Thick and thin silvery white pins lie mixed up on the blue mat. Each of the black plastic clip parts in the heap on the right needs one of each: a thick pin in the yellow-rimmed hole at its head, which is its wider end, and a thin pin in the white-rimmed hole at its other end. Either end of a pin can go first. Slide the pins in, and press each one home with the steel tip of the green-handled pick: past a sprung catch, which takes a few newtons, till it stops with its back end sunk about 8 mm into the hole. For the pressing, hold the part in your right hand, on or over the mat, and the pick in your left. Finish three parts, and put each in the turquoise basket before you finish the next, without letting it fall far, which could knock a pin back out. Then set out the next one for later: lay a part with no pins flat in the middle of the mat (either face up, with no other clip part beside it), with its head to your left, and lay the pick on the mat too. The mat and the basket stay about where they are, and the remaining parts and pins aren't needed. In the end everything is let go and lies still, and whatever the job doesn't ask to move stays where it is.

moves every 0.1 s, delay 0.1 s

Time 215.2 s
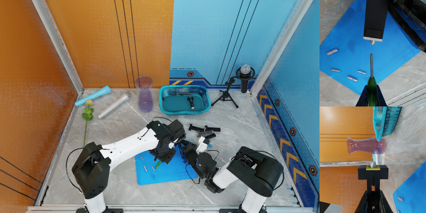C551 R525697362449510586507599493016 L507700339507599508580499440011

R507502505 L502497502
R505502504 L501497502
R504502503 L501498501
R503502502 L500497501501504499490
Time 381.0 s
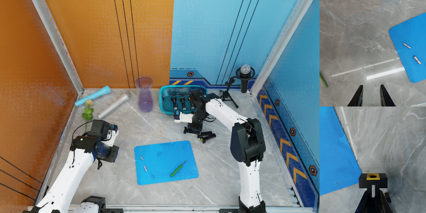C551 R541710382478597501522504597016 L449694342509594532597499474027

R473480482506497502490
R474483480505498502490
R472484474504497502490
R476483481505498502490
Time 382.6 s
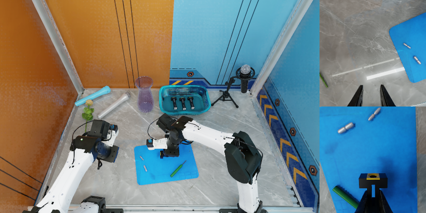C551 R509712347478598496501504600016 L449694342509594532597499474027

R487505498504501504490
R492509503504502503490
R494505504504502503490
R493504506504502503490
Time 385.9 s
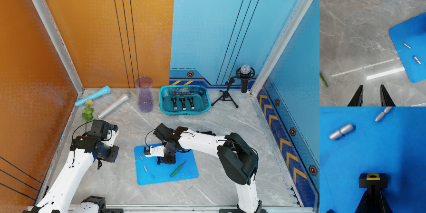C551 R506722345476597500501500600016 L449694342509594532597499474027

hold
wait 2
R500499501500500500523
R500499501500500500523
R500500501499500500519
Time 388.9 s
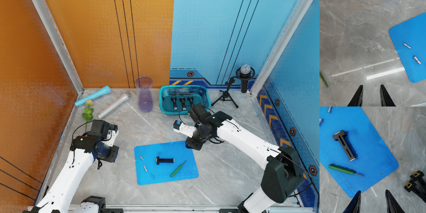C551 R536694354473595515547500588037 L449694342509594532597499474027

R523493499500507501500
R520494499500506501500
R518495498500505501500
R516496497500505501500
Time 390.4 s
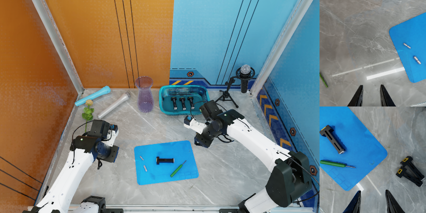C551 R546692357474595518557500582037 L449694342509594532597499474027

R504498497
R502499498
hold
hold
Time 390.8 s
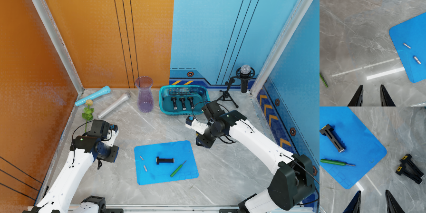C551 R547691356474595519558500582037 L449694342509594532597499474027

hold
hold
hold
hold
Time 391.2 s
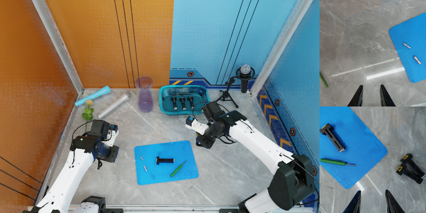C551 R547692356474595518558500582037 L449694342509594532597499474027

hold
hold
hold
hold
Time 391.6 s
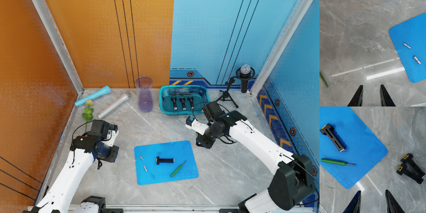C551 R547692355474595518558500582037 L449694342509594532597499474027

hold
hold
hold
hold
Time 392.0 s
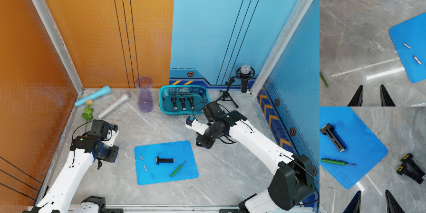C551 R547692355474595518558500582037 L449694342509594532597499474027

done
